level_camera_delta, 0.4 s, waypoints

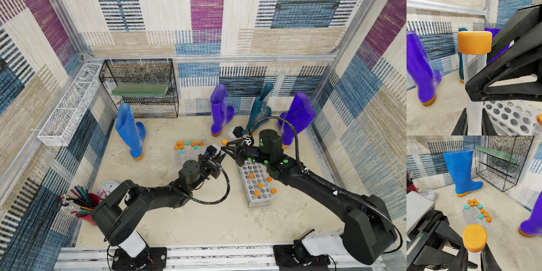R 79 638 452, -83 29 47, 49 0 87, 15. L 70 688 450, 70 4 72, 72 0 -70, 14. Camera 889, -1 78 62, 100 1 0

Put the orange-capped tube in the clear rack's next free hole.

R500501499500499500496 L500500500500500500518
